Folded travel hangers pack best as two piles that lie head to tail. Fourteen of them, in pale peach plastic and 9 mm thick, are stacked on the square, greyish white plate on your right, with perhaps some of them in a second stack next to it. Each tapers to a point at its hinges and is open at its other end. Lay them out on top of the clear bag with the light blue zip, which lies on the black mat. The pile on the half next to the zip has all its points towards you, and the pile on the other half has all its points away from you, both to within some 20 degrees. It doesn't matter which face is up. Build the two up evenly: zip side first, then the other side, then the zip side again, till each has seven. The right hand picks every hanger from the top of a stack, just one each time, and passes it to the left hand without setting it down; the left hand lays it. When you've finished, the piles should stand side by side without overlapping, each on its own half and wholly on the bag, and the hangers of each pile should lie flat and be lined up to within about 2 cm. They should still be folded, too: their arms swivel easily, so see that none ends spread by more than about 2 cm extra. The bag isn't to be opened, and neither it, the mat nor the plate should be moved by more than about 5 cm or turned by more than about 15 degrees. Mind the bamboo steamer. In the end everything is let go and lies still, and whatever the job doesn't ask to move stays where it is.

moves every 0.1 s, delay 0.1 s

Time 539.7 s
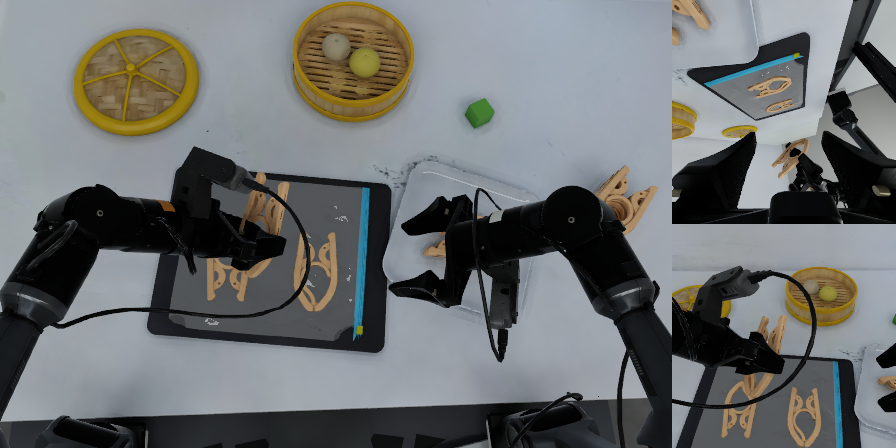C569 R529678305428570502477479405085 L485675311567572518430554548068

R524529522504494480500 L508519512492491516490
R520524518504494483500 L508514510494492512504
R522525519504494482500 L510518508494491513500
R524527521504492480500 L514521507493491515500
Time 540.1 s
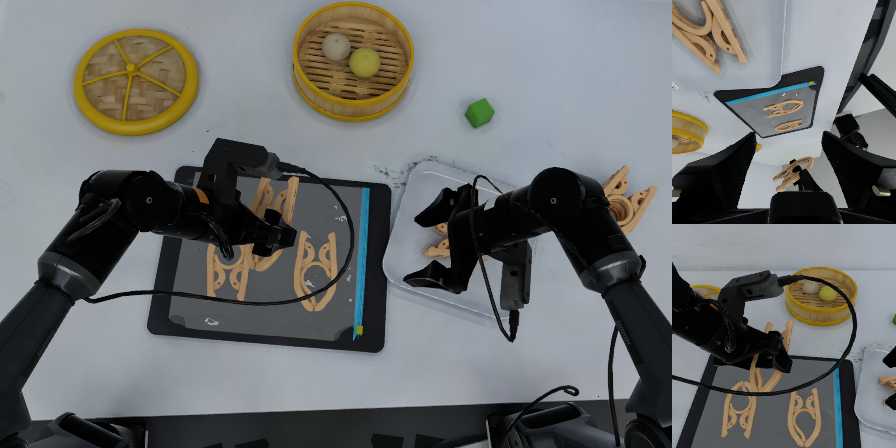C569 R535686310442581500479484404085 L487681314554583515419546537068

R520522519504494484500 L513517505494493512490
R523524520504493482500 L514521502494492514490
R525526523504492480500 L516526498493491516504
R520521520504493484500 L513521497494492513500
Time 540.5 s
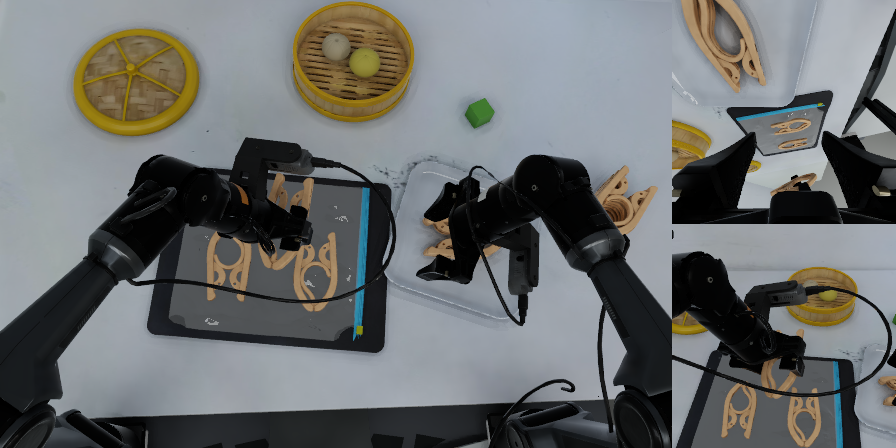C569 R541693314457590497483489402085 L492688316539591512410535527068

R521521521504492483500 L512525495494492514500
R522522522505491482500 L513529493494492515490
R519519520505492484500 L512525493495493513490
R520519520505493483500 L510528490495492514504
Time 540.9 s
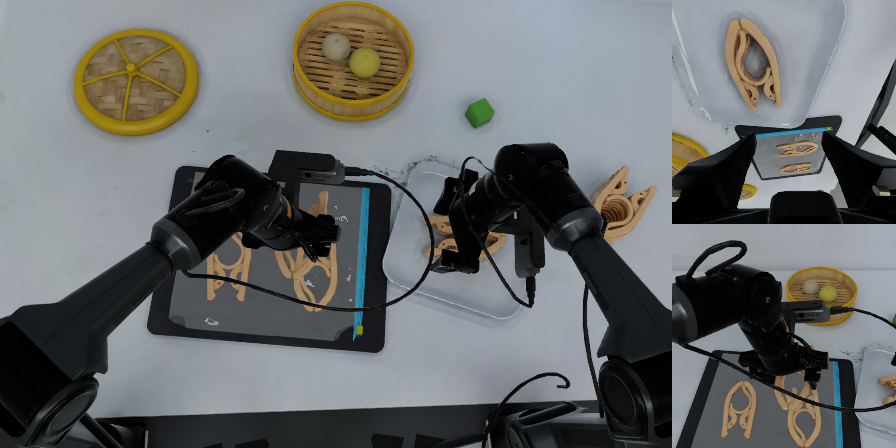C569 R547699319474596495490492401085 L497697315523597507404522517068

R518518520504493484500 L509528490495491513500
R517517520504493485500 L508526490495492512500
R514515518504494487500 L505523491496493511490
R511513515504495490500 L504519492497494509490
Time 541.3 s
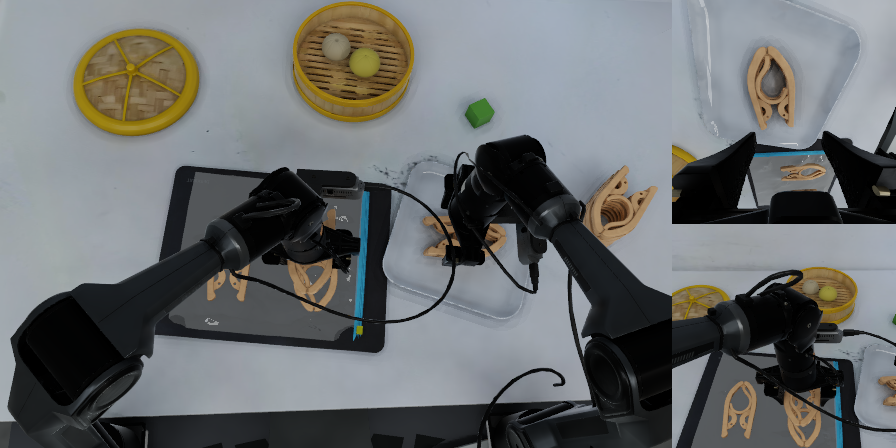C569 R552705323489599496495495400085 L501706312510600501401509507068

R509511514504496492500 L503516493498495508504
R507510513504496493500 L502513494499497506500
R506508511503496494500 L501510495499498505500
R504506510503497495500 L500505496500499503490
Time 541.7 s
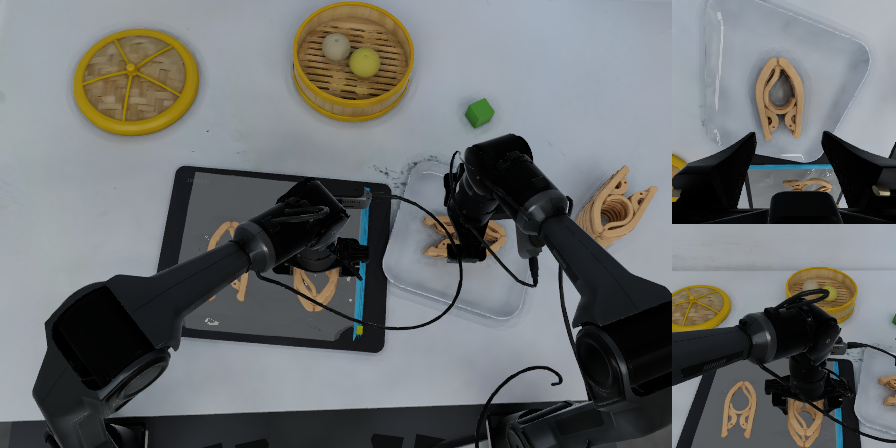C569 R554708325497600497498496400085 L503712311502600499400502502068

R503507509503498497500 L499504497
R502508508503498498500 L499505498500499502504
R502510508503498498500 L499508498
R503512506502498498500 L498509498
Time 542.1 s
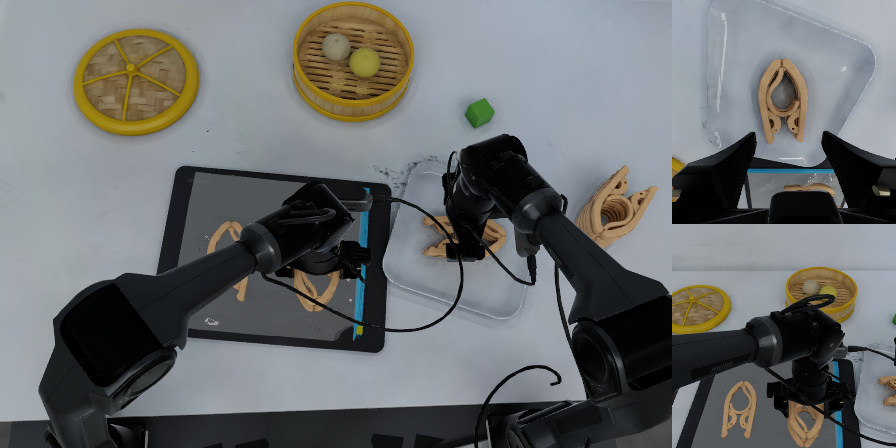C569 R555710326498600497498497400085 L503714310500600498400500501068

R503511505502498498500 L498507498501501501490
R503508505502498498500 L498505498
R503505505502498498500 L498504498501501501504
R503504505502498498500 L498502498
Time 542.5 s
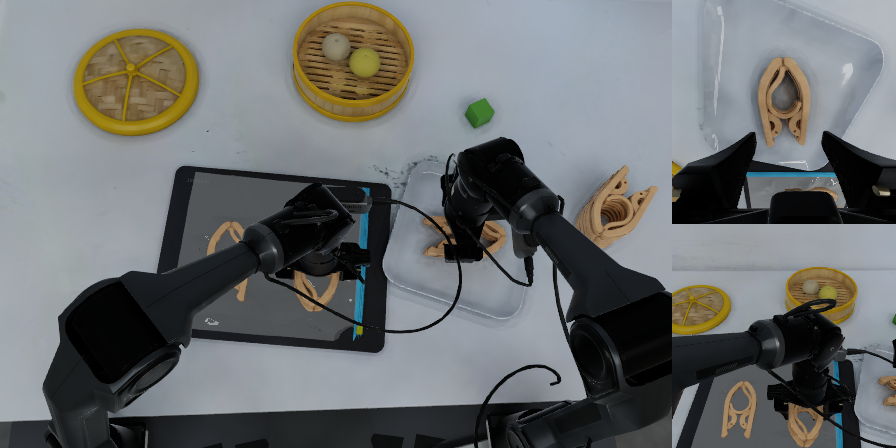C569 R555712326498600498498497400085 L503716310500600498400500501068

R503504504502498498500 L498502498
R503504504502498498500 L498501498500500501490
R502503503 L498501498
R501502502 L498501498500500500504
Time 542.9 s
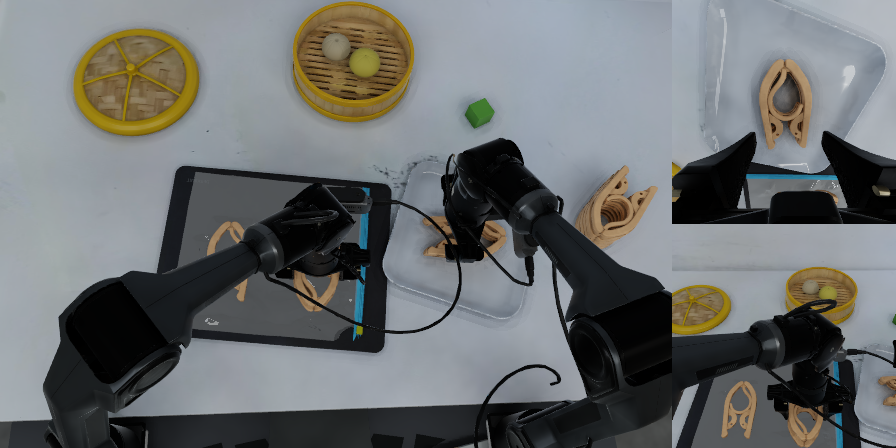C569 R555712326499600499499499400085 L503716310499600498400499501068

L499501498
hold
L501498500501500500490
hold
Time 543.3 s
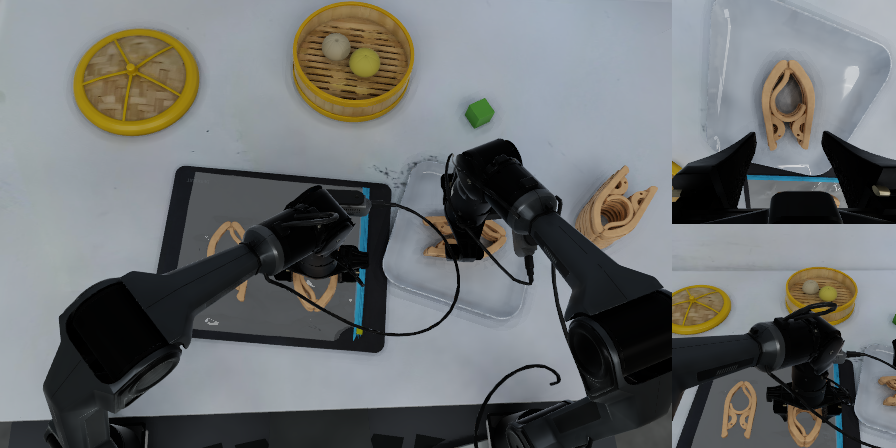C569 R555713327500600499500499400085 L502717309499600498400499501068

L500498500501500500504
hold
hold
R501506500 L500503500500500499490
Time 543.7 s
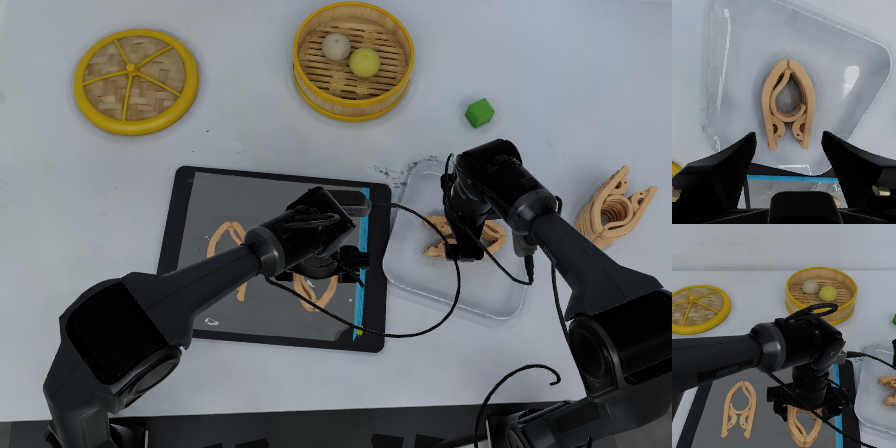C569 R555713327500600499500499400085 L502717309498600498400498501068

R501512500500499500500 L500507500
R501514500 L500509501500500499504
R501513501 L500509501
R501509501 L500508501
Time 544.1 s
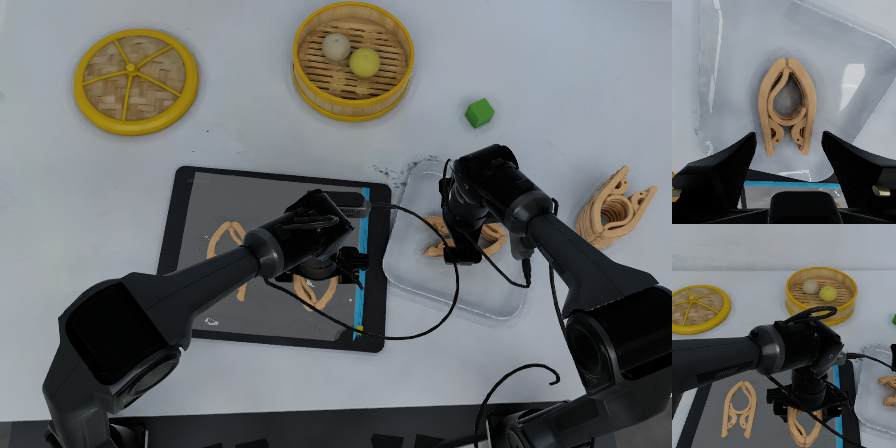C569 R555716327500600499500499400085 L502718309499600499400499501068

R501506501 L499507500499500500490
R502503501 L499506500
R502501501 L498506500499500501504
R501501501500499500472 L499505501499500501532
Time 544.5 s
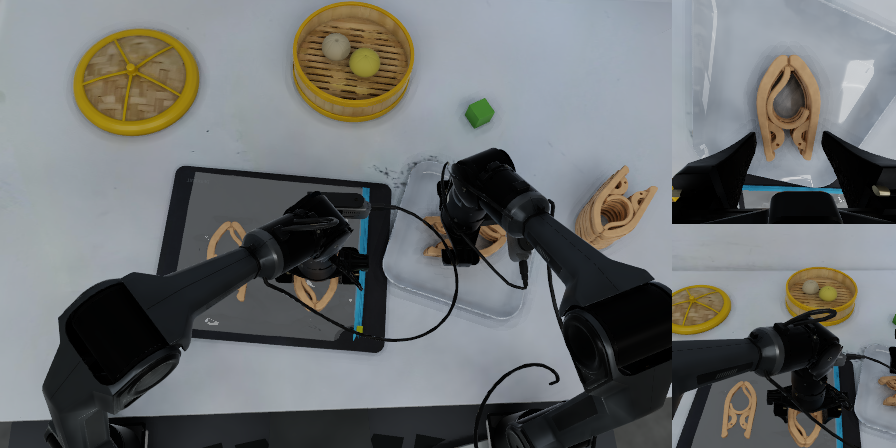C569 R555718327500600499501499400085 L503719310500600499400500501068

R501500500500499500472 L499505500499500501532
R501500500500499500484 L499505500499500501521
R501500500500500500495 L499504500
R501500500500500500495 L499502501
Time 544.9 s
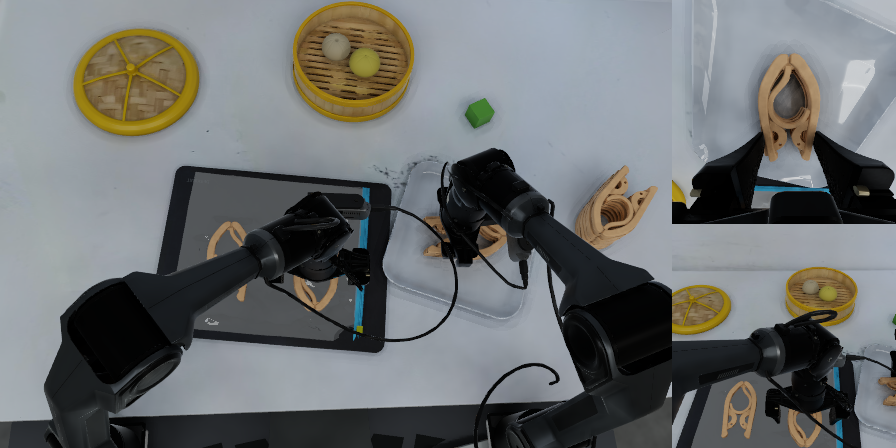C569 R555718327500600499501499400063 L503719309500600499400500501099

R501500500500500500495
R501500500500500500505
R497493499500498502500 L500492501499498498500
R493487498501497505500 L499485500497497496500
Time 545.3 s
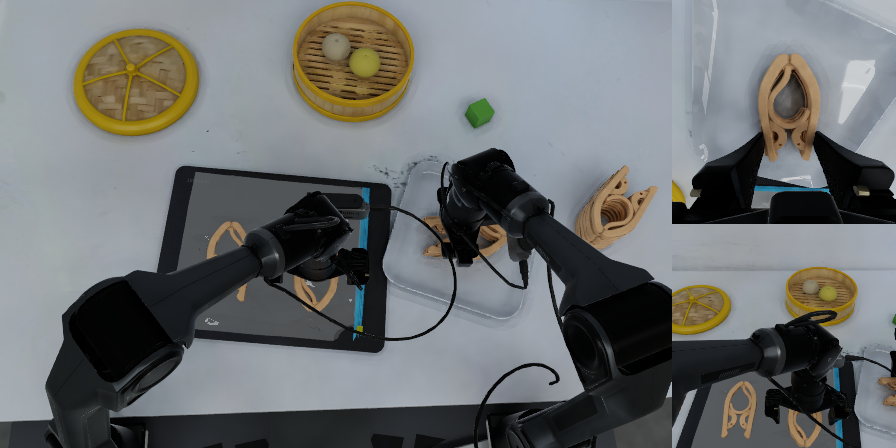C569 R555718327500600499502499400063 L502720310499600499400499501099

R486477495501495508500 L499475498495493492500
R479468492502495512500 L501466495494491489500
R471462487501494515500 L502459490492489485500
R465460484502493518500 L502456485490488482500
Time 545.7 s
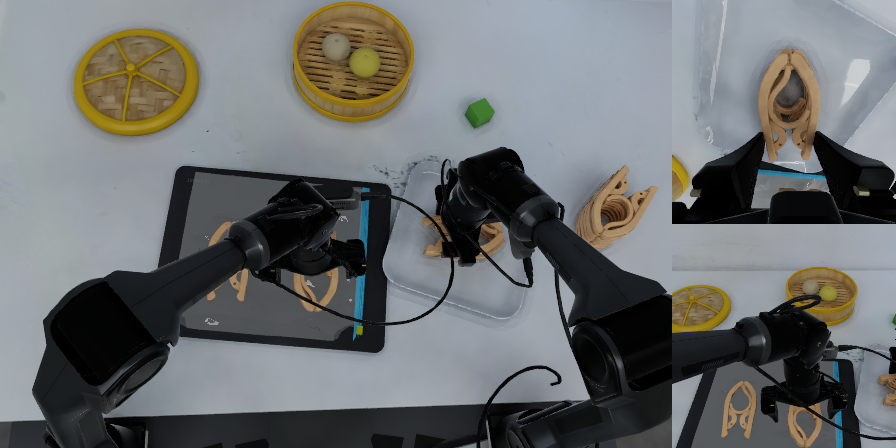C569 R552713326493600501508502400063 L502714309508600494401507492099

R461460481502492521500 L501452479489489480500
R459461479502490523500 L498450473489490479500
R462465478502491522500 L497452471490492480500
R466470478501491520500 L497454472492493482500
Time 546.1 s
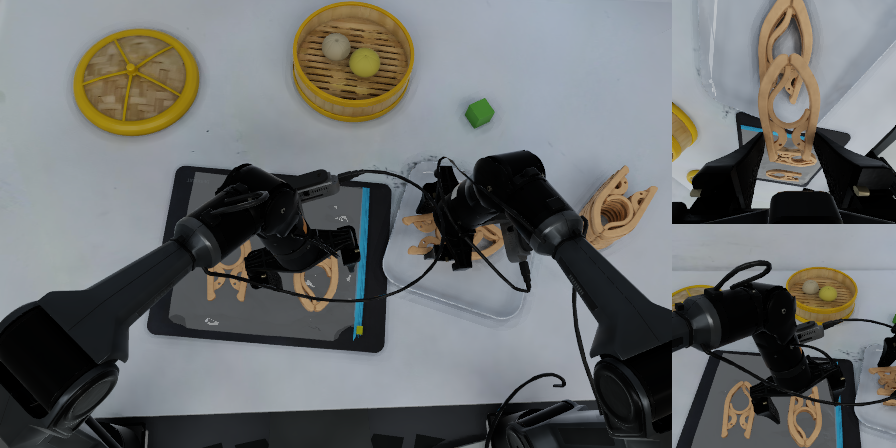C569 R542701321472596503515507401063 L502700304530594487406527477099

R470474479501492517500 L498459474493494484500
R471475478501492518500 L499459475493495484500
R470474477502492519500 L500458475494495482500
R473477479502493517500 L500462478495496484500
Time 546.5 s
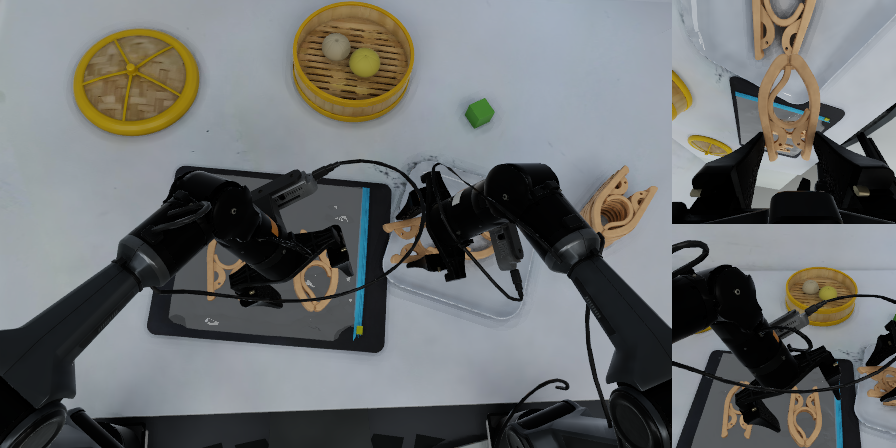C569 R533694315454589502522513403063 L501686298549586485415542467099

R471474478503493519500 L503460480495496482500
R468471476504492522500 L505458481494495479500
R465468474506492525500 L506456483494494476500
R465466474507492526500 L507456485494494475500
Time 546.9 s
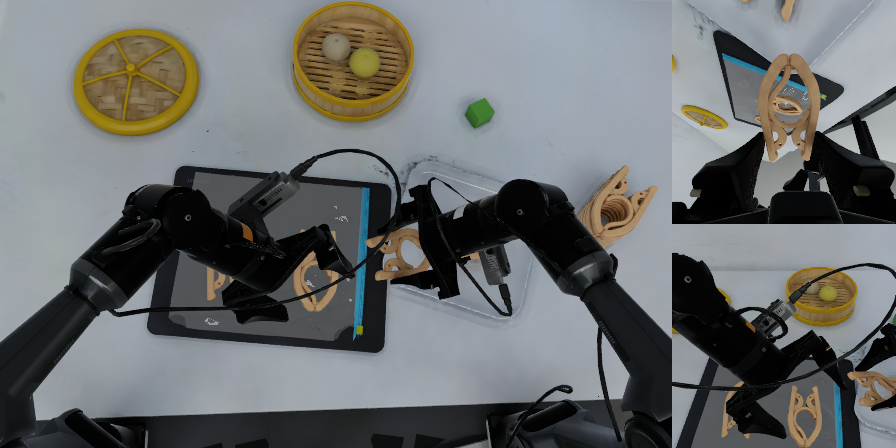C569 R525688308438578499527520406063 L503674292566574485428556459099

R469465473508493527500 L504458488495493475500
R472464472509493527500 L502459490495493475500
R475460471510494526500 L498460492495492475500
R478456470510494526500 L495460492495491475500
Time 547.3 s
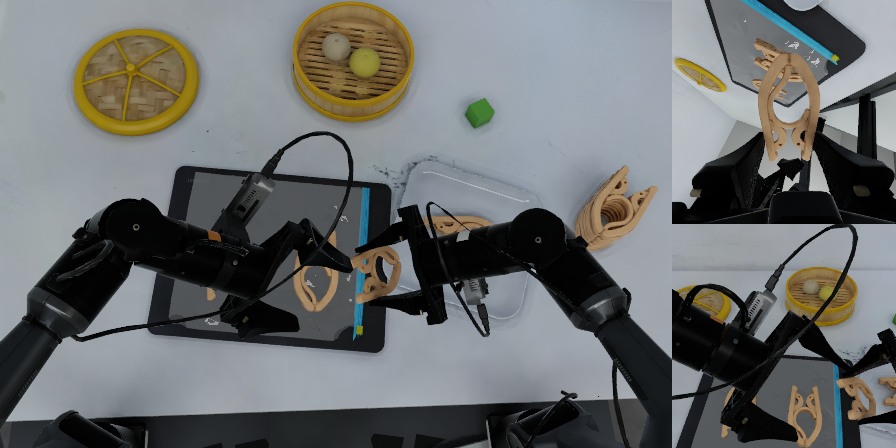C569 R517679298419559498528534410063 L503662289584553488449570450099

R481452473510495524500 L494464491495491478500
R484451475509496523500 L494468490494492480500
R486456479508497519500 L495474490495494483500
R488455481508497519500 L495476491494494483500
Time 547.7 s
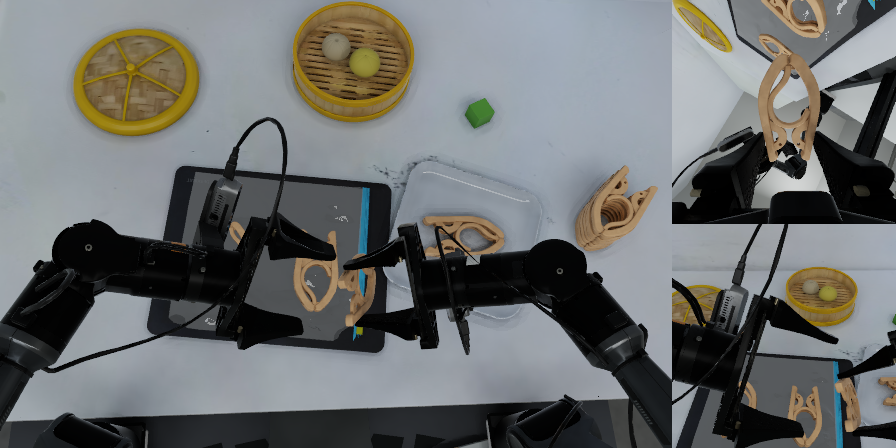C569 R512667290408539498523549416063 L501653288595532496472575440099

R488453482508497519500 L495476490494494483500
R490455484508498518500 L495477491494495484500
R492455486508498517500 L497479493494496485500
R494458488507498516500 L498482495495497487500
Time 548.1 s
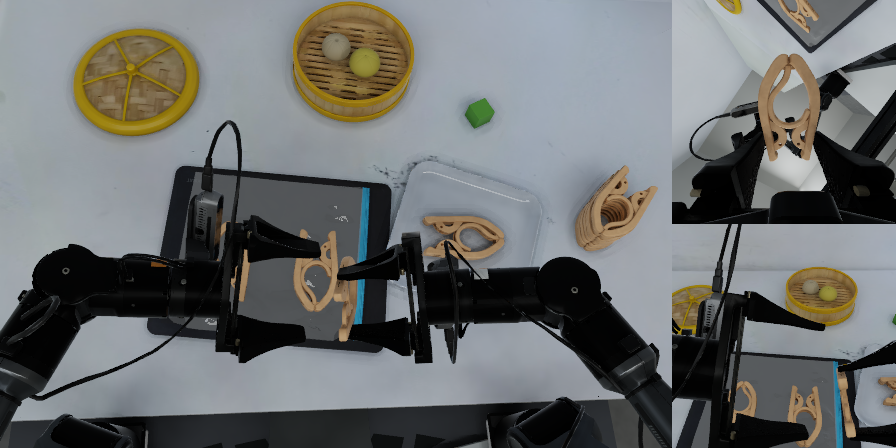C569 R508655285403523497516559421063 L500647286599516502489574433099

R496461490506498515500 L498484496495497488500
R497465492506499513500 L498487496497498490500
R498468493505499511500 L501490498498499493500
R499470494504499510500 L503493499500499496500
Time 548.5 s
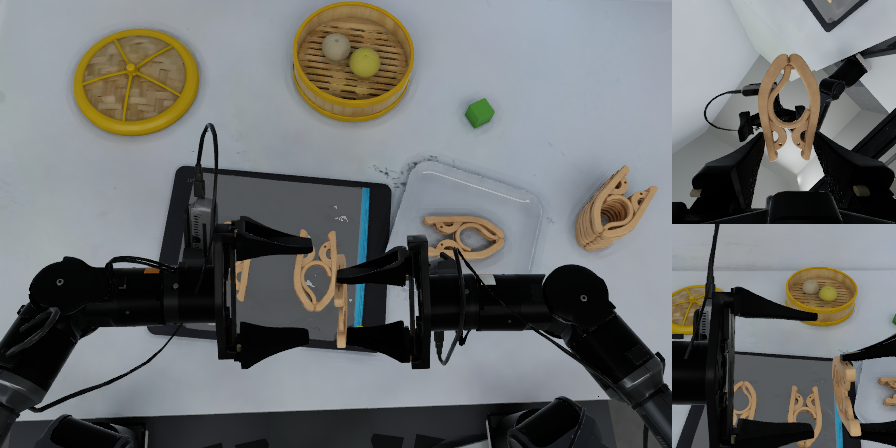C569 R507647282401511497510565425063 L500644285600506505499570429099

R500472494504499509500 L504494500
R500474494503499508500 L505495500
R500476494503499507500 L505495499
R500477494503499507500 L505496500
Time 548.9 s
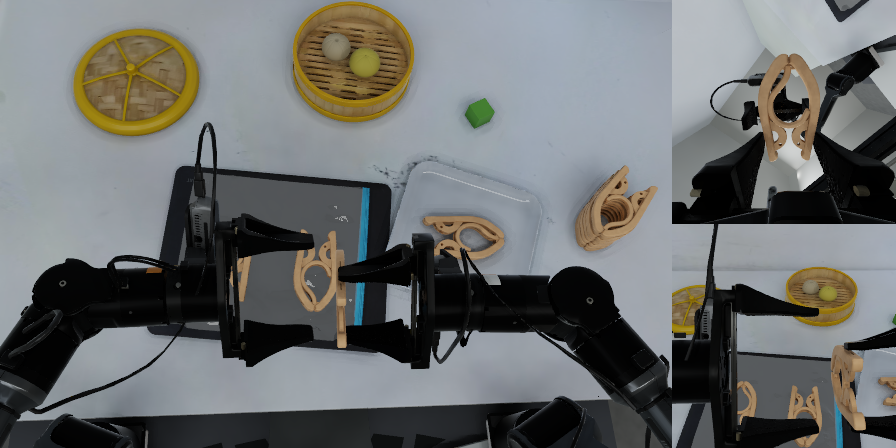C569 R507643282400506497506568427063 L500643286600505506501570428099

R500477494503499507500 L505495500
R501478495503499507500 L505495501
R501480496502499506500 L504494500
R501483496502499505500 L503494499
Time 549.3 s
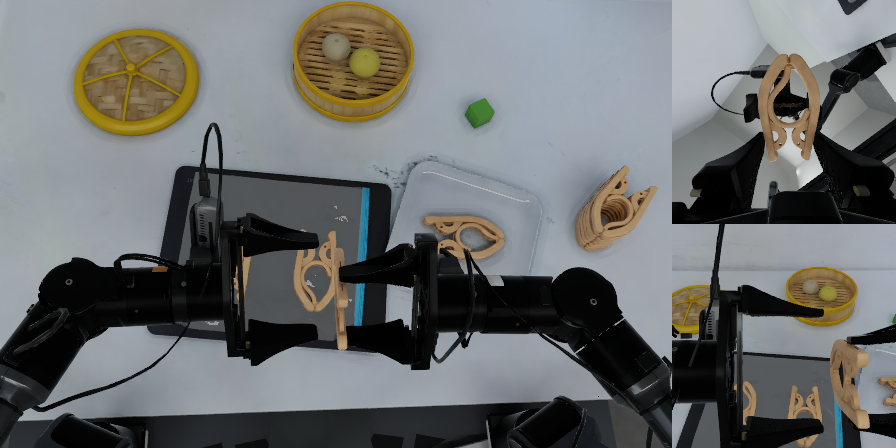C569 R507640281400503497505569428063 L502644287600505506501570428099

R501485495501499505500 L502493499
R500486495501499504500 L501493499
R500486495501499504500 L501493499
R501487496501499504500 L501493499
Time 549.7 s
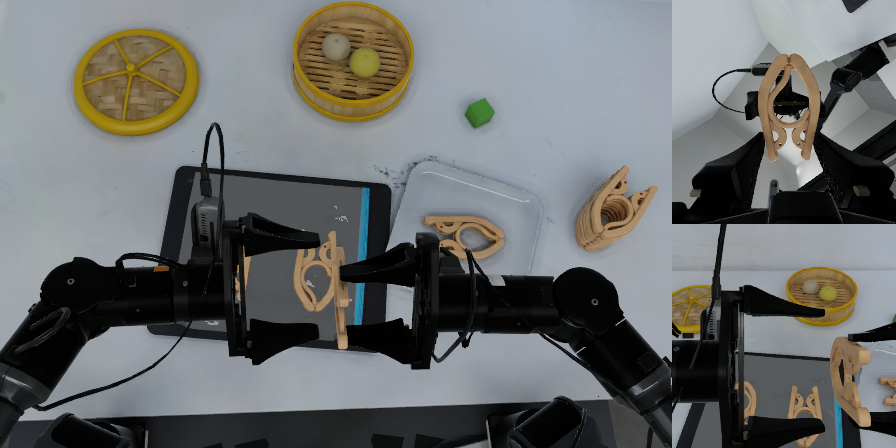C569 R507639281400502497504570428063 L502644287600505507501570428099

R501489497501499504500 L501494498
R500493498 L501496498
R500496498 L501498498
R500498498
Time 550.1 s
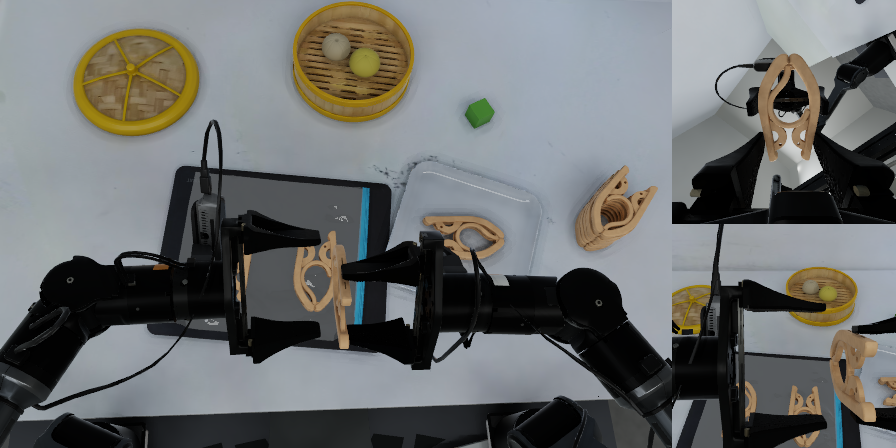C569 R507636281400499497502570429063 L502643287600503507502570429099

R500499498
hold
hold
hold
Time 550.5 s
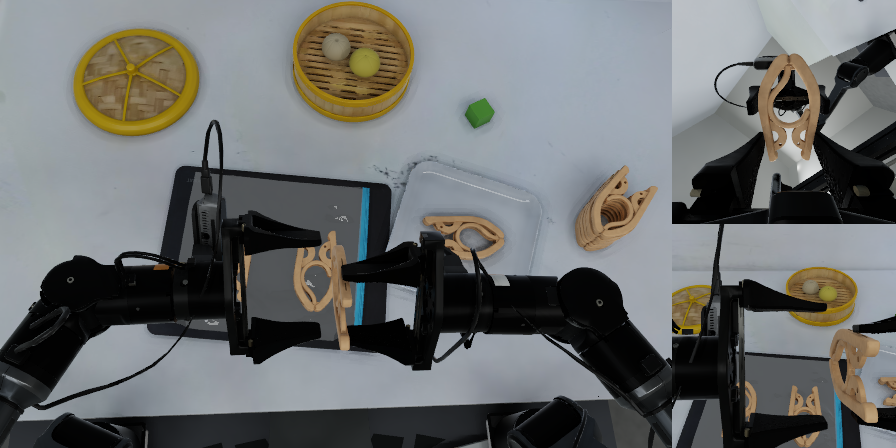C569 R507636280400499496502570429063 L502642287600503506502570429099

hold
hold
L508501501499501501494
L515503503499501502495
L517504505
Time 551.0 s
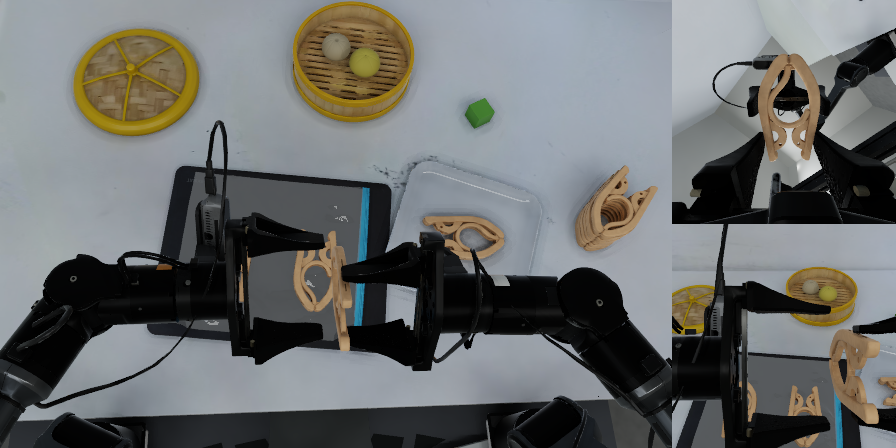C569 R507636280400498496502571429063 L504642286600503504500570429096

L516504507
L511503507
L507502506
L504501505501498501500
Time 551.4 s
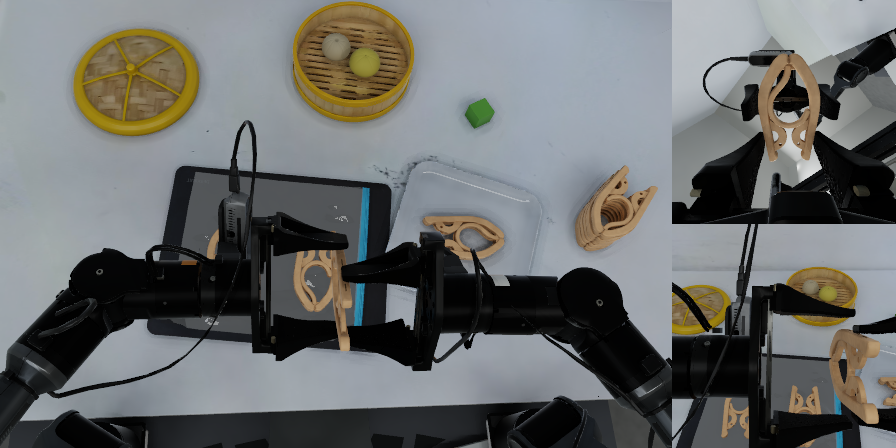C569 R507636280400498496502571429063 L509643287600505503499570428095

L502501504
L501501503501498501467
L500501503500498501467
L500501503500498501481
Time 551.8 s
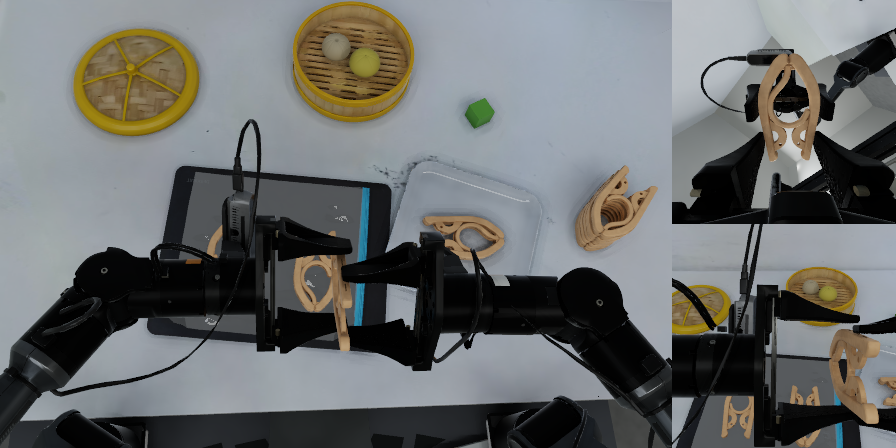C569 R507636280400498496502571429063 L509643287600505503499570429075

L499502503500499501493
L499501503500499501493
L499501503500499501493
R500501500499500500524 L499501503
R500501500499501499524 L499502503
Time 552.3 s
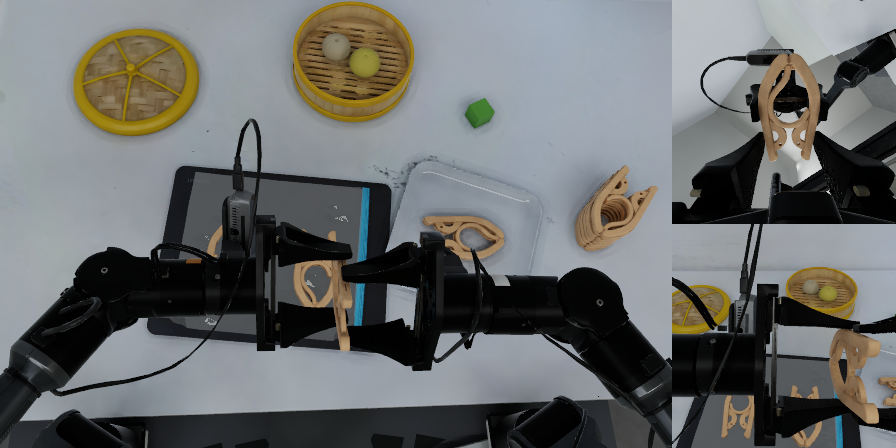C569 R507636280400498496502571429067 L509643287600505504499570429069

R504501500499500499514 L496501501
R508501501 L492499499
R515509508498503495500 L484503499502501503490
R520516514497505491500 L477506496504503506490
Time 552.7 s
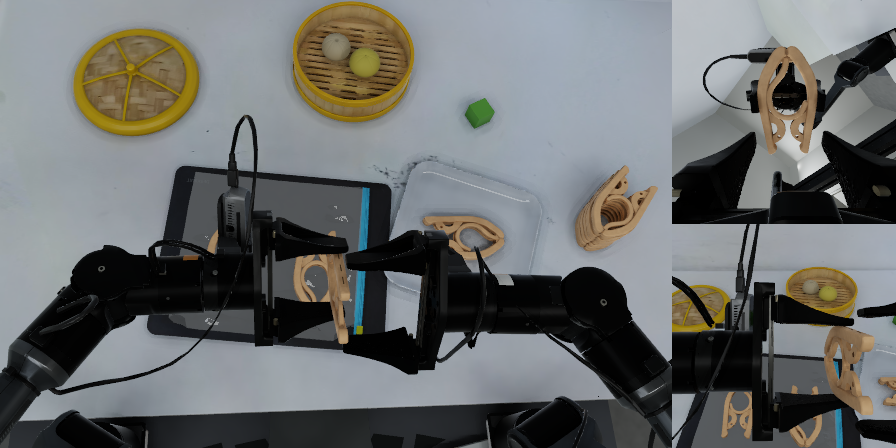C569 R509635281400498496501570429085 L508644289600507506500570429068

R521527519495507486500 L476512493506506510504
R520534520494507484500 L479517490507507513500
R516531516495505486500 L485515490507507512500
R515533517494505486500 L488518491507507512500
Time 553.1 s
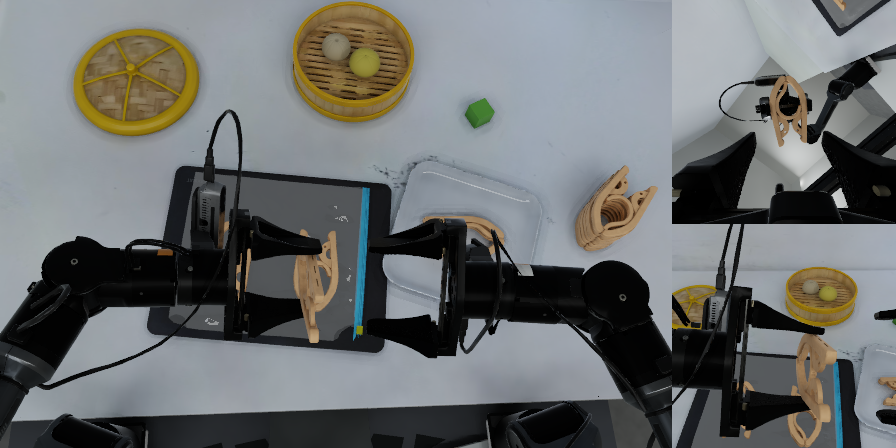C569 R515642287401511504505567426085 L501649290598518504489573432068

R516536520493505485500 L489521493507507513500
R516536521493506484500 L490522494507507513500
R517538523492506483500 L490525496508508514500
R519538524491507483500 L490528499507509515500
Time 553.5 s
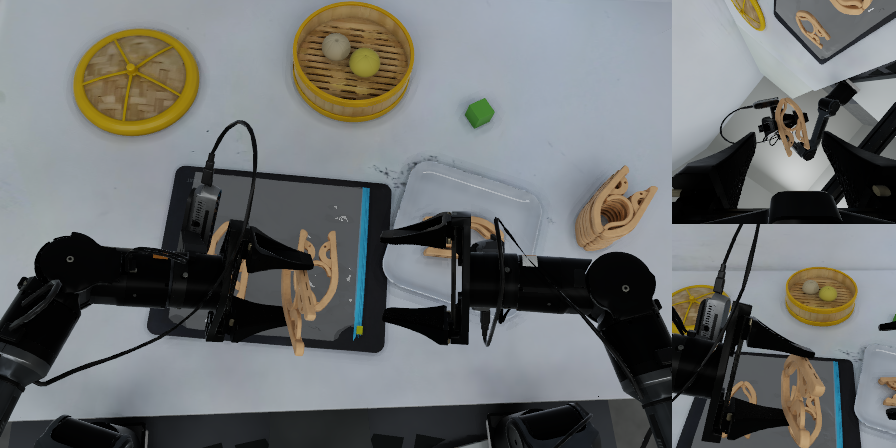C569 R520652292404526509510563423085 L497656289595533500474575439068

R519534522491506484500 L491526499506508514500
R521534522491507483500 L490528501506509515500
R523535523490507482500 L489530503507509516500
R520530519492506485500 L490525503506508514500
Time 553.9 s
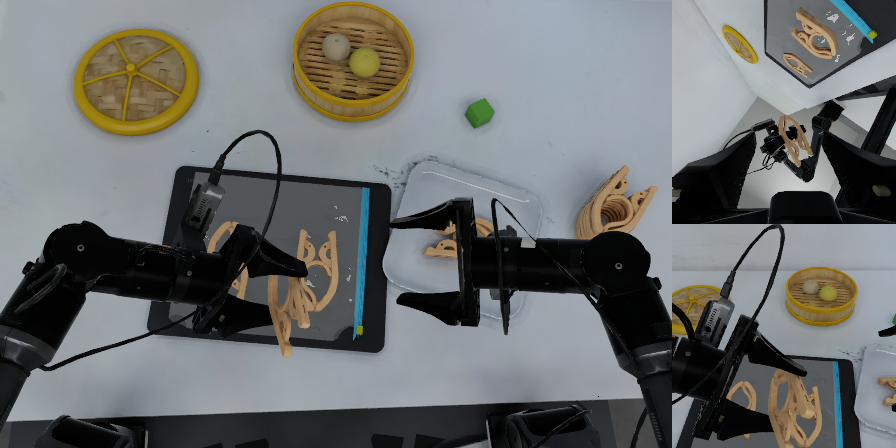C569 R525662300411543512516555418085 L494665290587548497458573446068

R522529520491507484500 L489527505506509515500
R524531522491509482500 L488529507506510517500
R520525519492508485500 L491523505505509513500
R521527520492509484500 L489524507505509514500
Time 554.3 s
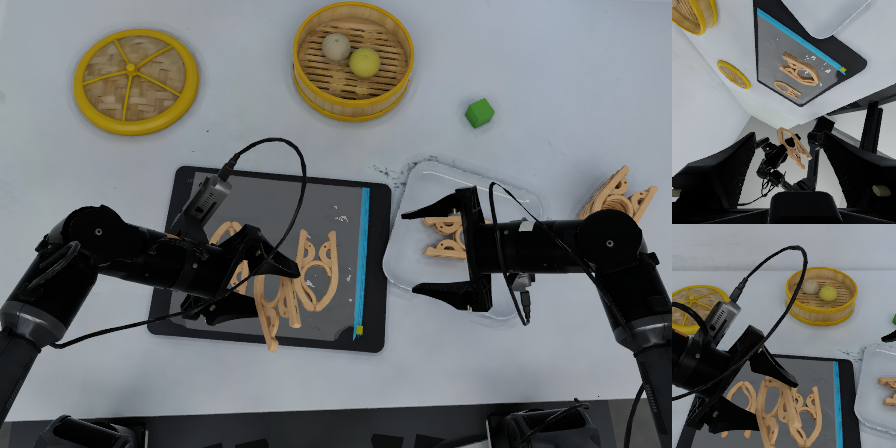C569 R531670305420559512519544412085 L490673293577563494441567454068

R522529523492510481500 L487527511506510516500
R525534527491511478500 L485532516507511519500
R526536527490511477500 L483535518507512521500
R527537526490511477500 L482535520507512522500
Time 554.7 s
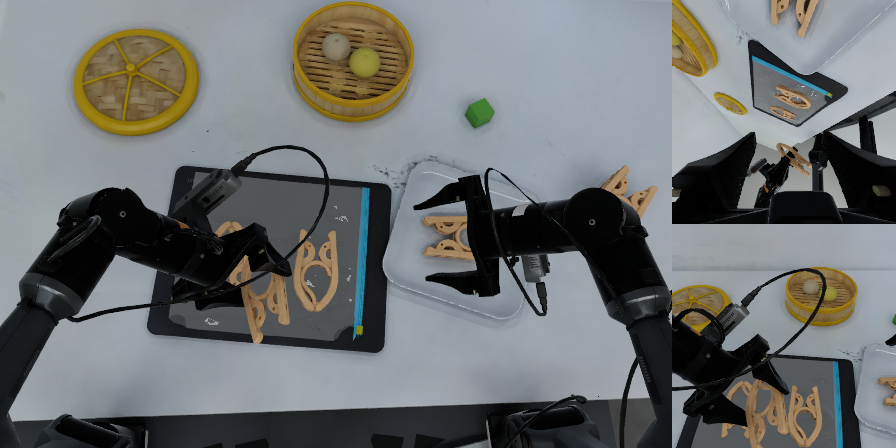C569 R538679311435575512520532407085 L486682298563577490426556464068

R526538525491511477500 L482535522508512522500
R519527518494508483500 L487523515506508515500
R518527517495508483500 L487523516506508514500
R520529518494509482500 L485525519506509516500
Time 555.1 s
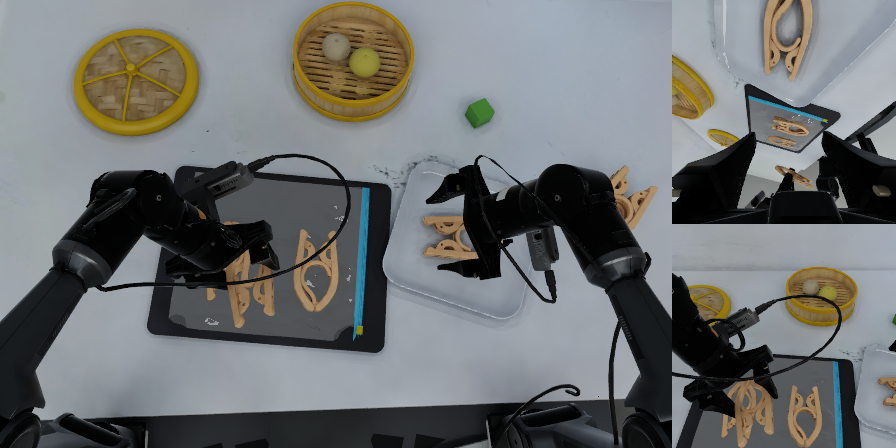C569 R544689317454588509517518403085 L480693304544589490412540475068

R516524515496508485500 L488520515505508513500
R518527516495508483500 L486522516506509515500
R519530516495508481500 L485525519506510517500
R516524514496507485500 L489519515505508513500
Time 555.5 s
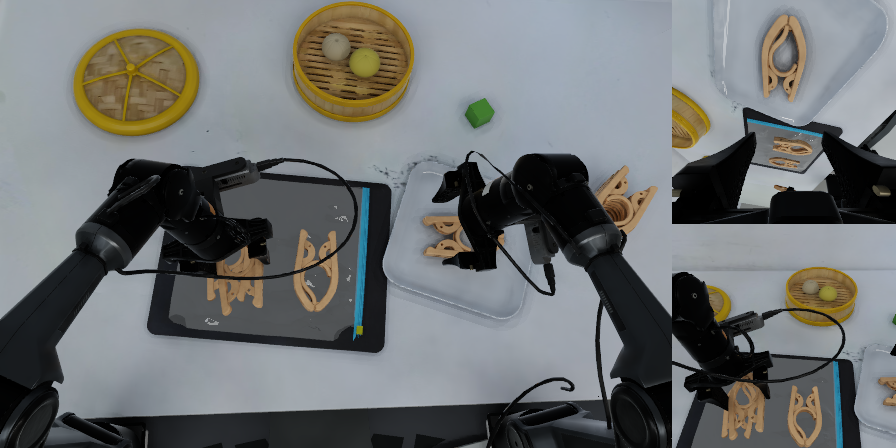C569 R548697321470595505513509401085 L476700309528596492405526485068

R516525512496507485500 L488519514505508513500
R514524511497506485500 L488518513505507513500
R513523510497506486500 L489517513504507512500
R511521509498505487500 L491516511504506511500
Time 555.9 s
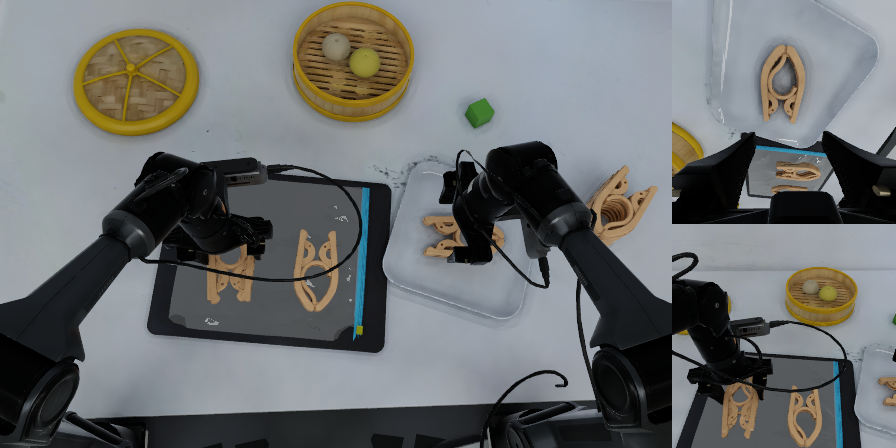C569 R553704324486599501507502400085 L471707314512599494401512494068

R509519508499504489500 L493514509503505509500
R508517507499504490500 L495512507503504507500
R507515507500503492500 L495510506503503506500
R505510506500502494500 L497507504502502504500
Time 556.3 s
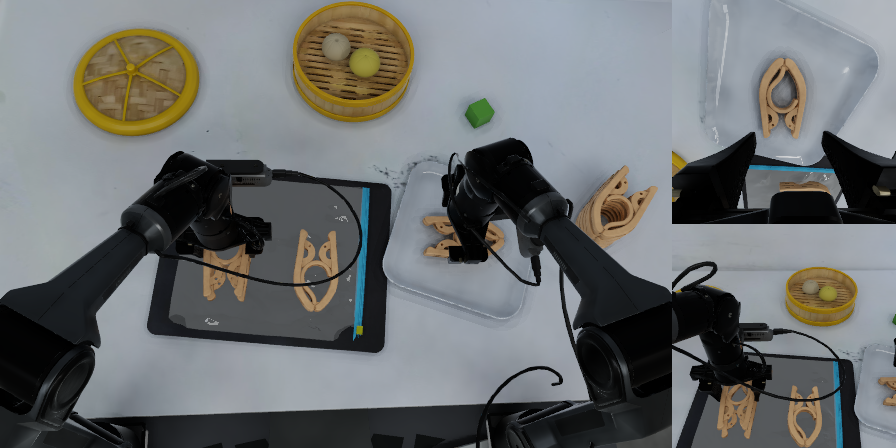C569 R555710325496600498503498400085 L469711317503600497400503500068

R504509506501501496500 L498507501
R503510505 L499508498
R503512504 L500510498
R503513503 L499511496499500501490
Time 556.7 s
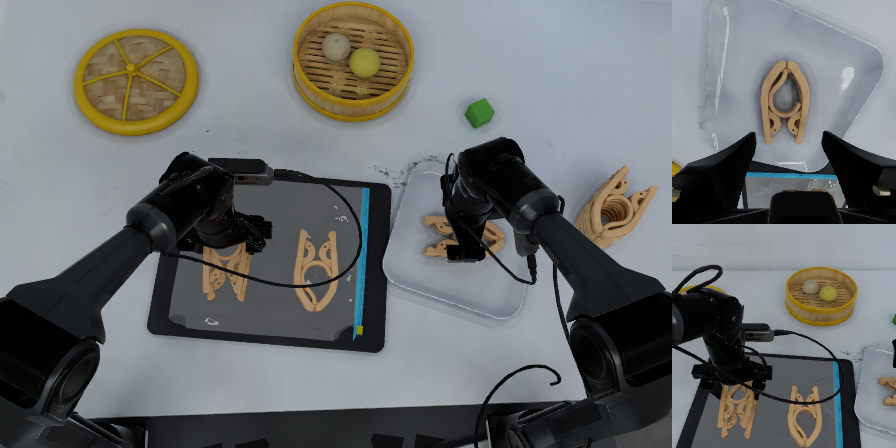C569 R555712326499600498502498400085 L469713319501600499400501501068

R503512501 L498510495499500502504
R503509501 L498507495
R503507500 L498505495
R503506500 L498504495
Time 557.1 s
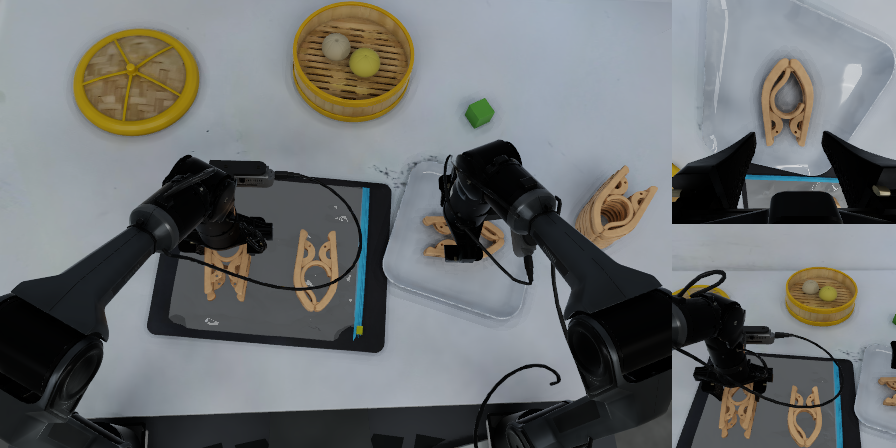C569 R555713327499600499502499400085 L469715319501600499400501500068

R503506500 L498504495
R504506500 L498504495
R503505500 L499503496
R502503501 L499502497499500500490
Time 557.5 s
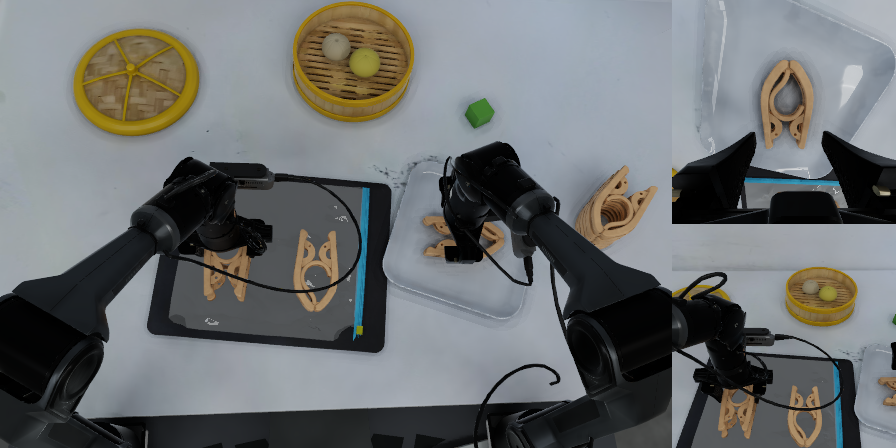C569 R555715327500600499502499400085 L468716318500600499400500501068

L500501499500500500504
hold
hold
hold
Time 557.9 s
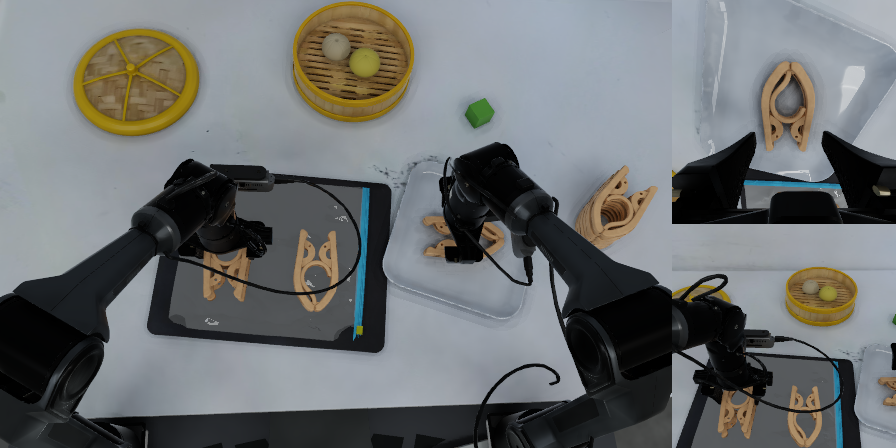C569 R556715327501600499502499400085 L468716318500600498400500501068

R500506500500502501500 L500503500
R500511501500504501500 L500508500
R500513502500504501500 L500509500
R499512502500504501500 L500509500
R500509501 L500506500
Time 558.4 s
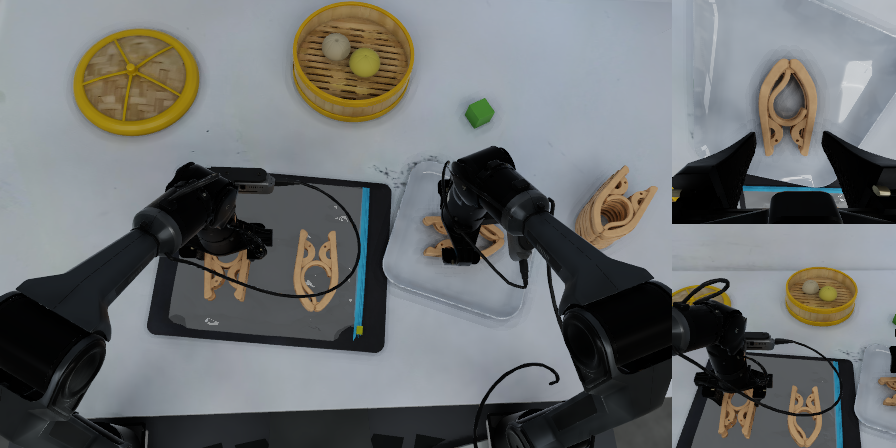C569 R555718327500600499500499400085 L468718318500600498400500501068

R501506500 L500504500500501500490
R501503500 L500503500
L500502500500500500504
R501501500500501500472 L500501500500500500532
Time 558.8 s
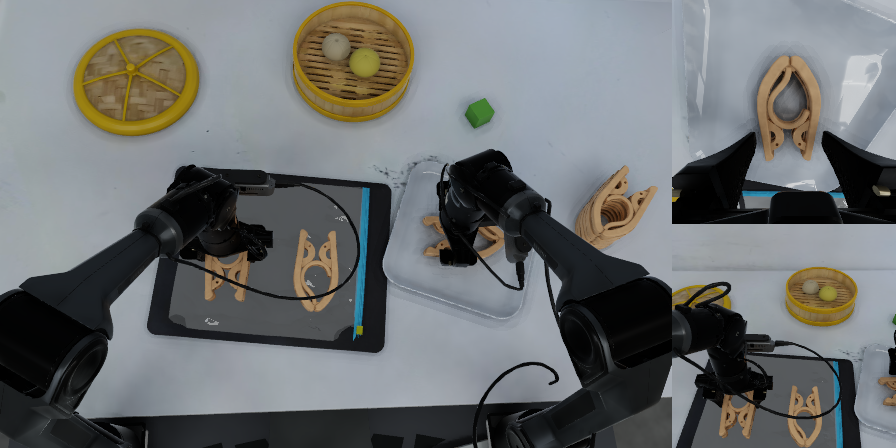C569 R555720327500600499498499400085 L468719318500600498400500501068

R501501500500501500472 L500501500500500500532
R501501500500501500484 L500501500500500500520
R500500500500500500495
R500500500500500500495
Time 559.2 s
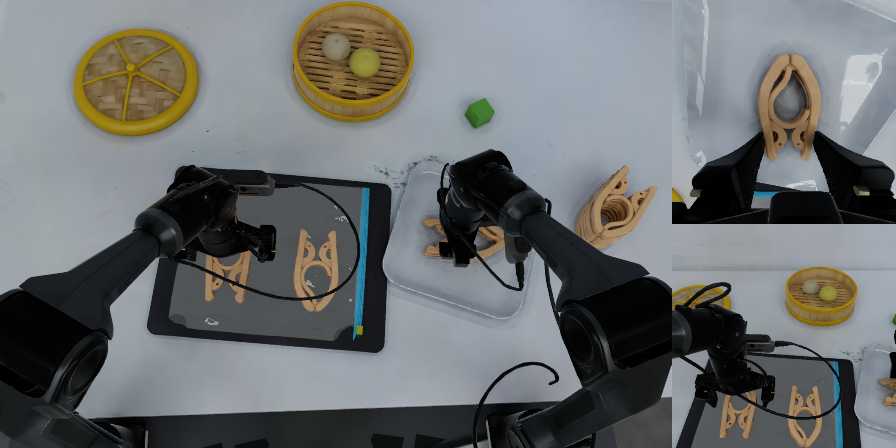C569 R555720327500600499498499400063 L469719318500600499400500501099

R500500500500500500495
R500500500500500500505
R497493499500502502500 L499492501501502498500
R494486498500504504500 L498485502502503495500
R488475495500506508500 L500470503504506490500
R482464493499508512500 L502457504506507486500
R475463490499508516500 L513454501507509483500
